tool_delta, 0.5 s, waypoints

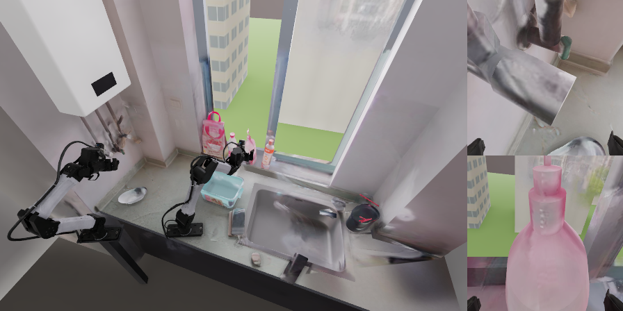R 85 990 1081, 43 14 89, 90 -13 -42, 92. L -693 859 832, -5 59 81, 100 1 5, 92. Camera 1165, 0 70 72, 100 0 0

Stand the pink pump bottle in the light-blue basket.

R507503531500510500500
